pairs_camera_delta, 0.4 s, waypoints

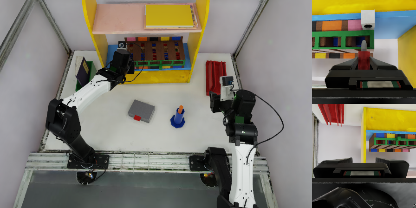R 258 -47 787, -14 -58 81, -99 13 -9, 47. L -150 -218 946, 5 -51 86, -100 -5 2, 22. Camera 969, 1 -49 -87

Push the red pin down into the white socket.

R: position x=+0 y=+0 z=+0 rotation rx=+0.0 ry=+0.0 rz=-0.1 grip=+1 | L: position x=-5 y=+8 z=+17 rotation rx=-0.9 ry=-1.2 rz=-1.0 grip=-6
